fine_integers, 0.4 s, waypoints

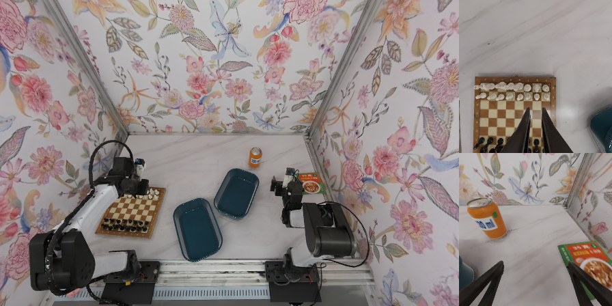R 369 -328 89, 94 -10 -34, -9 -99 4, 95. L 309 313 116, 46 -2 -89, -7 -100 -2, 18. Camera -120 -60 882, 63 -1 -77, 0 -100 1
36863,-32843,8938,25037,-870,17538,9460,30854,31269,11595,-30494,1142,-7465,1792

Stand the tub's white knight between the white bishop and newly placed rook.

36878,-32830,8961,25041,-896,17558,9460,23297,31114,13392,-30697,853,-7026,1748
